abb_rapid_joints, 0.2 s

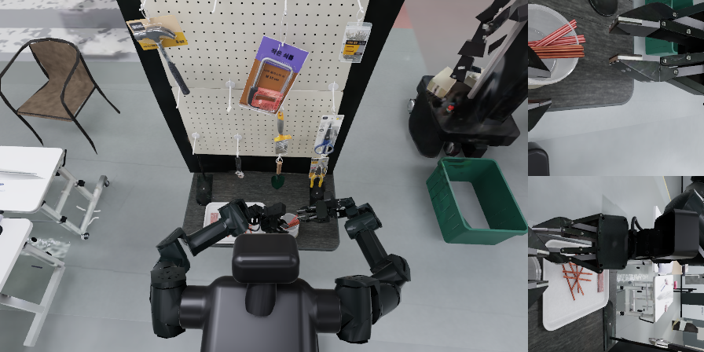R joints -24 -38 36 -70 -25 -8 72, 458 -147 184, 1 93 -37, 100 -1 1, 24. L joints -38 22 -65 -86 13 31 -44, 419 -80 123, -2 -70 -71, -100 3 0, 23. Camera -160 -28 1394, 56 3 -83, 3 -100 -2
T_ROB_R: MoveAbsJ [-23.9,-37.9,36.2,-69.9,-25.4,-8.5,72.5], vmax, fine, tool0;
T_ROB_R: g_MoveTo 23.5;
T_ROB_L: MoveAbsJ [-37.9,21.8,-65.2,-85.9,13.5,31.4,-44.1], vmax, fine, tool0;
T_ROB_L: g_MoveTo 23.3;

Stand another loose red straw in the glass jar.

T_ROB_R: MoveAbsJ [-22.0,-36.0,32.6,-66.4,-32.7,-13.2,77.0], vmax, fine, tool0;
T_ROB_R: g_MoveTo 24.2;
T_ROB_L: MoveAbsJ [-38.2,29.3,-64.6,-91.4,13.7,32.3,-46.5], vmax, fine, tool0;
T_ROB_L: g_MoveTo 13.6;
